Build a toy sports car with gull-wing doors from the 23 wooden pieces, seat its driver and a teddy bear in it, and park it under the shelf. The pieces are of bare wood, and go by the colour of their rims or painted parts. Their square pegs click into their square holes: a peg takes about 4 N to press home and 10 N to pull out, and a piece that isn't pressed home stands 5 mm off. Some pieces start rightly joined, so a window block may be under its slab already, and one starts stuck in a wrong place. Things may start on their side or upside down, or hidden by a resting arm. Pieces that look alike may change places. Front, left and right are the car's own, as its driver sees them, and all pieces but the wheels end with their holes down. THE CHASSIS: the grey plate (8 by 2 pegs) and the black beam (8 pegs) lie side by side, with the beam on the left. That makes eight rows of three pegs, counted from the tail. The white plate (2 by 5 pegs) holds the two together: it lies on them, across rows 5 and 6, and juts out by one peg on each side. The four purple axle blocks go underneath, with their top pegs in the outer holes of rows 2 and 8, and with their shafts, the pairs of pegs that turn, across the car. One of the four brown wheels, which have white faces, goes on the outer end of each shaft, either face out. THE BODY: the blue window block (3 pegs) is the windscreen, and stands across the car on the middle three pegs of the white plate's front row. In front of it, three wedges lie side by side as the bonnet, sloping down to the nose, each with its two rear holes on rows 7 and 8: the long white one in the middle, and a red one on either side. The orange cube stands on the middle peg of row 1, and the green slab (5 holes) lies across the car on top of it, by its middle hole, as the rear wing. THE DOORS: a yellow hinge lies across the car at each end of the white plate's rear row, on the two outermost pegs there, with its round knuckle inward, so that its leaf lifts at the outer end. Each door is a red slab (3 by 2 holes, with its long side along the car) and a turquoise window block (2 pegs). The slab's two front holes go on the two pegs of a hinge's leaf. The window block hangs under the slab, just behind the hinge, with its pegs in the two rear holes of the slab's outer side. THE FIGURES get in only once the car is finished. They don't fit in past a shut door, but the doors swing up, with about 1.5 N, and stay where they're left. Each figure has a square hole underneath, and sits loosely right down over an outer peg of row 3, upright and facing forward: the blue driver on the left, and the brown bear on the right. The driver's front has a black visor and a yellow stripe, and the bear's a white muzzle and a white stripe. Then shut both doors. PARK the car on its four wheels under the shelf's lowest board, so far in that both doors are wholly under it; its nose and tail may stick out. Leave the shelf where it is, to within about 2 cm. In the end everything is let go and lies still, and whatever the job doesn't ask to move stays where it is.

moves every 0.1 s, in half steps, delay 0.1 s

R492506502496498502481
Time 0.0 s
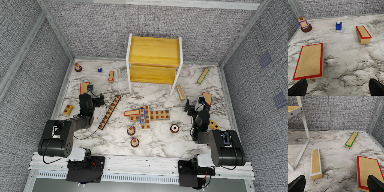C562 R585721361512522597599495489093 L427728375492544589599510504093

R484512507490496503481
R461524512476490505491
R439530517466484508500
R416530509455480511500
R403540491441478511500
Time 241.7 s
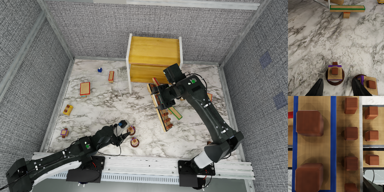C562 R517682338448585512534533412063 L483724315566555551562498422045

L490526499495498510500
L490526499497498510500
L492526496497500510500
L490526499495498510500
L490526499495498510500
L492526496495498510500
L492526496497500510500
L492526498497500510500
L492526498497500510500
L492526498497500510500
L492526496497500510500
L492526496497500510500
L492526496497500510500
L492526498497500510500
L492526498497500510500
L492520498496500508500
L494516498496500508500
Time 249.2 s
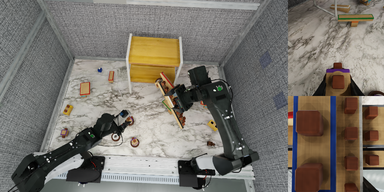C562 R534671331439577521550557434063 L483718329568552552561500421031

R493468454569422520490 L515378551555572475490
R484472463573424524490 L547394561567574474490
R478466471580426528490 L568402568579572474490
R473464477586428531490 L583418557583564473490
R471462480590430533490 L585422547583556473490
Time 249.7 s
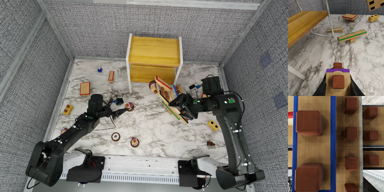C562 R537671322426565518562576480063 L485708345587534537534515407031

R469464478592434533490 L577416520565538478490
R469462478594436535490 L572408498549524483490
R471462478596440537490 L557414483533514486490
R471462478596440539490 L538434490522508491490
R473466479598444539490 L516452501514500493490
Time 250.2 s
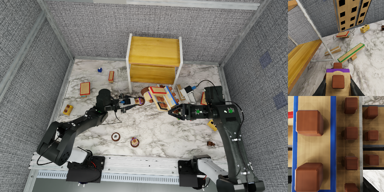C562 R535673318414548517551579535063 L499701348595517525517538409031

R475468481598446539490 L508456506510498493490
R477474485600450539490 L504460506510498495490
R479478489600452537490 L504460504510500495490
R480488495602454534490 L506462504510500495490
R482496499602456534490 L506464502508500496490
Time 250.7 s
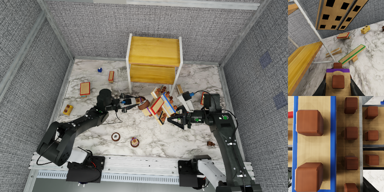C562 R533677317406530513528554579063 L499700348595517525517539410031

R480510503600458531490 L504466502508500496490
R478518507600460529490 L504466502508500496490
R475524513591462523490 L504466502508500496490
R469530518583464517490 L504466502508500496490
R465536520571470514490 L504466502508500496490
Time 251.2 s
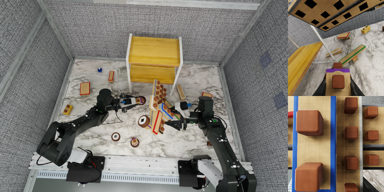C562 R530689321402518509511509599063 L499700348595516525517540410031

R463540520563474511490 L504470502506500496490
R463540518557480509490 L504482500
R461538522554484507490 L504494500
R463538518552490505490
R463536516550494505490
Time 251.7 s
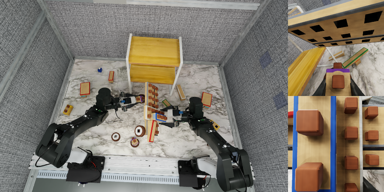C562 R523701325401515503500477597063 L500696349596514526518543411031

R466528508546496507490
R470522504542496508490
R476510499536496508490
R480502497531498508490
R486496497523498509490
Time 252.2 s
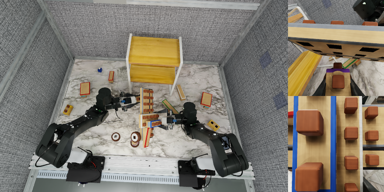C562 R518709325401512505499455589063 L500695349596514526518543412031

R490496497514498507490
R494496500506498506490
R494496500
R496500498
R496504496492498500490
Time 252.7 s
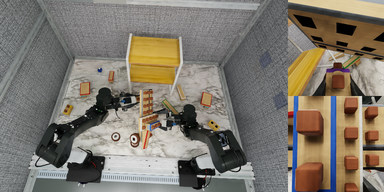C562 R517708325401509506500445583063 L500695349596514526518542411031

R496506496490498501490
R496506496490498501490
R496506496490498501490
R496506496490498501490
R496506496490498501490
R496506496490498501490
R496506496492498500490
R498504498
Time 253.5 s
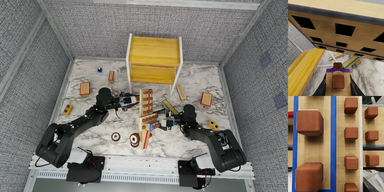C562 R516709325401509505500446584063 L500695349596514526518542411031

hold
hold
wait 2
L504500498
L516494497
L520492497502502502490
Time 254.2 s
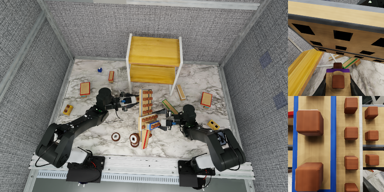C562 R516709325400509505500448585063 L500695348596514526518542411031

L514494501
L504500504
L498508504
L498510502
L498508502
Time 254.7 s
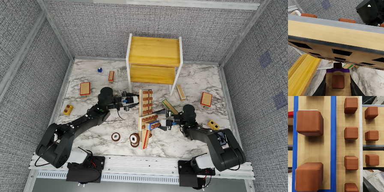C562 R516709325400509505500448585063 L503693348596513525517543411031

L500508502
L500506502
L500506502
L500506502
L500506502
L500506502
L500506502
L500506502
L500504502
hold
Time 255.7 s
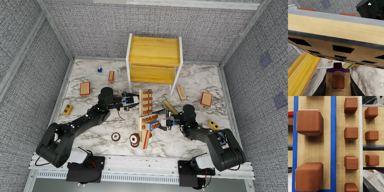C562 R516709325400509504499448585063 L503694348596514525517543411031

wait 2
L500500500
L502500498
L504498498
L506496498
R500504498496500498490 L510490495502500498490
R500508496494500498490 L512482493504502496490
R498514494488500497490 L513476487506506494490
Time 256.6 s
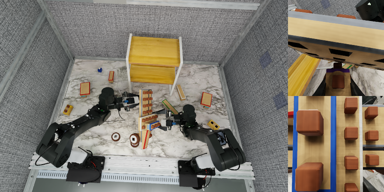C562 R516709325400509504499448585063 L504694348596514525517543411031

R498520492484500495490 L513466485510510491490
R500524500480504495490 L515464475510512491490
R502528508478508493490 L516462467510516491490
R505530514475512491490 L518462461510518491490
R507532520475516491490 L519458453509522489490
R507532524473518491490 L519458451509524489490
R507532526473520491490 L521456447511526489490
